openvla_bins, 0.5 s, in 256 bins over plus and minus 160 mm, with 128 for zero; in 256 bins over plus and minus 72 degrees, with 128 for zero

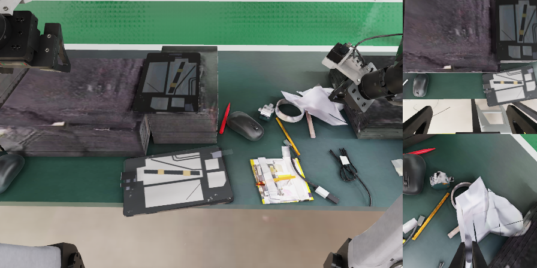R 330 -95 640, -33 7 94, 68 -67 29, 9. L -265 -111 414, 3 19 98, 100 0 -3, 92. Camera 567, 0 -65 -76

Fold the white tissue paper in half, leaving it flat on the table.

142 117 148 125 153 143 0 128 128 128 128 128 128 255
